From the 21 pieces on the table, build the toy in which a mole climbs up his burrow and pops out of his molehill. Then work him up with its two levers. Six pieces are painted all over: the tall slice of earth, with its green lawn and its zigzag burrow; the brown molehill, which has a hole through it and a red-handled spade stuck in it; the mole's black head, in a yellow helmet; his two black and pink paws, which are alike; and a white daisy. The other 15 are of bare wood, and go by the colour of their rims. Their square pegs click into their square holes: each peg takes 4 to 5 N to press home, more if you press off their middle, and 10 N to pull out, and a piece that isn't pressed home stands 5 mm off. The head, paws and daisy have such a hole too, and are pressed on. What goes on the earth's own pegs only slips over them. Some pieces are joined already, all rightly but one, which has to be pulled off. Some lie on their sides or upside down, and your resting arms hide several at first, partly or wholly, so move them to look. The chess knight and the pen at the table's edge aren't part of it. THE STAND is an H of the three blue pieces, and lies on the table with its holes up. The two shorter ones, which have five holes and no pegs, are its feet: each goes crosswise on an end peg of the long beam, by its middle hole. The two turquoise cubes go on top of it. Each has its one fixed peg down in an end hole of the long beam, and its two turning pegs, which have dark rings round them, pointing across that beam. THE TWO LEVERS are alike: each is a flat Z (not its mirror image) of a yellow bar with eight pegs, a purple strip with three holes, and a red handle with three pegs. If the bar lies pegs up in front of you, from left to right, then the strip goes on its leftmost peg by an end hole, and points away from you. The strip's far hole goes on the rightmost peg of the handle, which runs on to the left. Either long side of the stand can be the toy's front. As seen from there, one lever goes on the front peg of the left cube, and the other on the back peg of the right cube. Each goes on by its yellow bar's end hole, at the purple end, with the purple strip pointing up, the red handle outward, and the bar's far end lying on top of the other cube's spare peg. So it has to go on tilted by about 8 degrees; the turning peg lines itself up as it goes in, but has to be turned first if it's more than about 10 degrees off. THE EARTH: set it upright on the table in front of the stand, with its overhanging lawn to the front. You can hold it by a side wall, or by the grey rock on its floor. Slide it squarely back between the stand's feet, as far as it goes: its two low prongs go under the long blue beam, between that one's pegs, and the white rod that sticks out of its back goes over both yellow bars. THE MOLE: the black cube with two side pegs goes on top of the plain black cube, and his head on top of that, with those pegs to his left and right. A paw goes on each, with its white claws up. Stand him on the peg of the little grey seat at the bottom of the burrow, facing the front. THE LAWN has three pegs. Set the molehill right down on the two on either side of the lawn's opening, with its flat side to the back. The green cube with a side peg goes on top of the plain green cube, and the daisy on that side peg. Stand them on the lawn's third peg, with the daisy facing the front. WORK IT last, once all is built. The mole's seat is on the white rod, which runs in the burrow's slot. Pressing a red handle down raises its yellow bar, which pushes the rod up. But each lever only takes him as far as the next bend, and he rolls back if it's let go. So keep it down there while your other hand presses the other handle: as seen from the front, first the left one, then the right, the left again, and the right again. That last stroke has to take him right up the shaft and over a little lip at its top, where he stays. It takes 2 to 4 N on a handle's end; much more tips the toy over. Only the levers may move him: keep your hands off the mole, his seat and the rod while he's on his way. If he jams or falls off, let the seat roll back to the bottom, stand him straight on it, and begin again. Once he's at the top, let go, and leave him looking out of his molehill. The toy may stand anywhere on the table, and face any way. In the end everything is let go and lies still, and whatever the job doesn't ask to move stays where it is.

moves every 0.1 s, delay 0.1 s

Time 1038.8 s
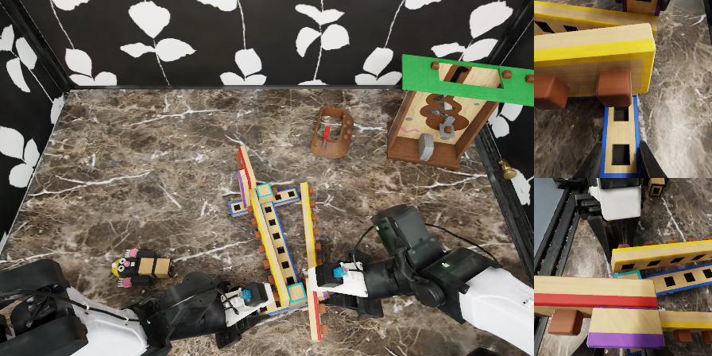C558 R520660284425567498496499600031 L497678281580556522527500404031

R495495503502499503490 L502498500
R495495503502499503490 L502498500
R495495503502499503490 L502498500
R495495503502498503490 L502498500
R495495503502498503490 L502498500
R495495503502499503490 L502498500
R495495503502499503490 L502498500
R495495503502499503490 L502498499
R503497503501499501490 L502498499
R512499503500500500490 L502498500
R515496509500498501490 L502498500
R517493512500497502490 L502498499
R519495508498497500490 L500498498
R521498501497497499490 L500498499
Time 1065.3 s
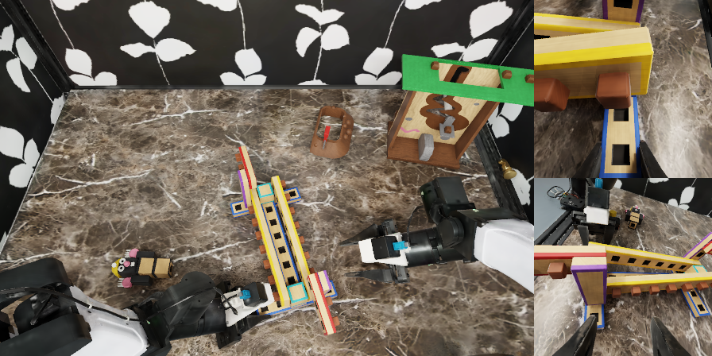C558 R532652297410544501492482598049 L497677281581554522526500403031

R528514510487525493500 L497504500
R529516514487527493500 L497504500
R530517517487528493500 L497504500
R531518518487529492500 L497503500
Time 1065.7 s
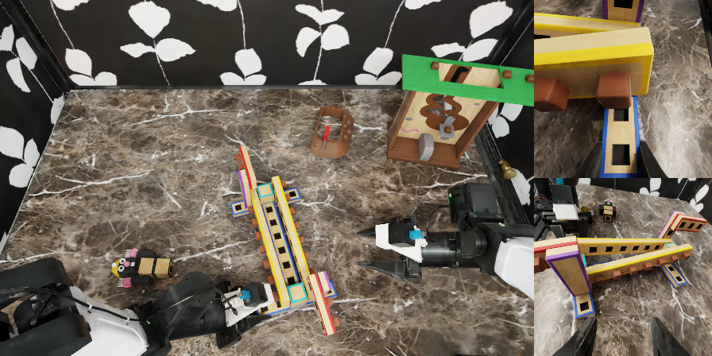C558 R539651301412544519515488598049 L497677281581555522526500403031

R532518520487529492500 L497503500
R533518521487530492500 L497503500
R534519521487531492500 L498502501
R534519522487532492500 L498502501
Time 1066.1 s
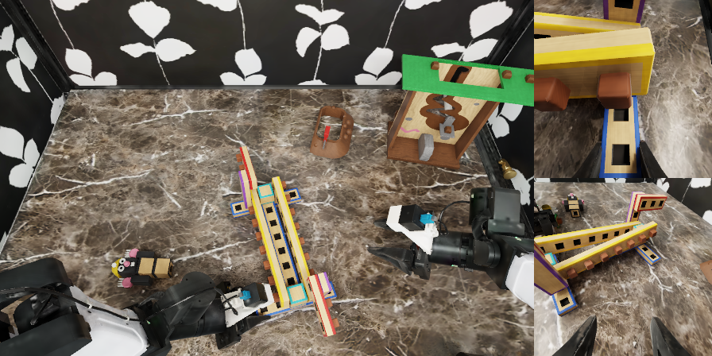C558 R547652308419547536538495592049 L497678281581555521526500403031

R535518522488533493500 L498502501
R537518524488533493500 L498502501
R539518524489534493500 L498502501
R540517525489535493500 L498502501
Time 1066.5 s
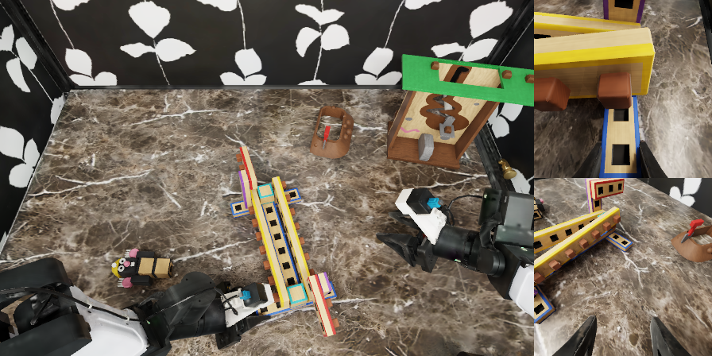C558 R554653314431551551560501580049 L497678281581555521526500403031

R541517524489535493500 L498502501
R542515524490536493500 L498502501
R543515524491536493500 L498502501
R543515525491537493500 L498502501
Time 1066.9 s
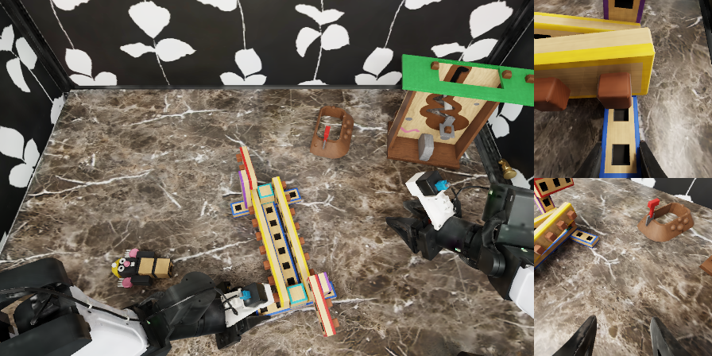C558 R561654321447556564579505561049 L497678281581555521526500403031

R544515525491537493500 L498502501
R544512525491537493500 L498502500
R546507527493537492500 L498502501
R547503529494537492500 L498502501
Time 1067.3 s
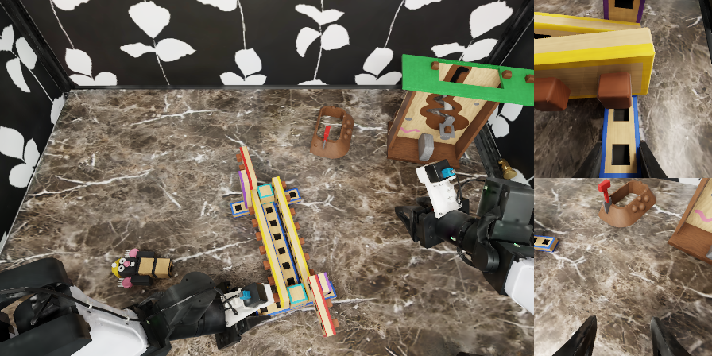C558 R569658327466563570592509537049 L497678281581555521526500403031

R546503527495536492500 L498502501
R544503522495533492500 L498501501
R539502516496528492500 L498502501
R535501513497525492500 L498501501
